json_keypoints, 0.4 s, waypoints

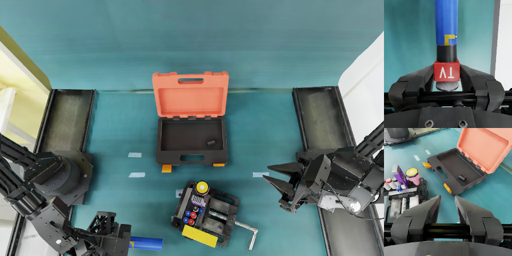R -30 -214 198, 49 76 -44, 84 -54 0, 24. L -203 236 67, -1 -23 -97, -100 8 -1, 40. Camera -202 -7 873, 42 1 -91, 0 -100 -2
{"right": {"points": [-87.9, -304.9, 250.8, -48.1, -202.5, 197.9, -11.2, -226.1, 198.1]}, "left": {"points": [-202.2, 263.9, 184.2, -232.7, 238.7, 67.0, -172.9, 233.6, 67.9]}}

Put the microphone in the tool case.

{"right": {"points": [-87.8, -305.0, 251.0, -47.9, -202.6, 198.0, -11.4, -226.1, 198.1]}, "left": {"points": [-54.5, 241.4, 239.7, -63.2, 212.2, 123.2, -43.2, 213.1, 123.3]}}
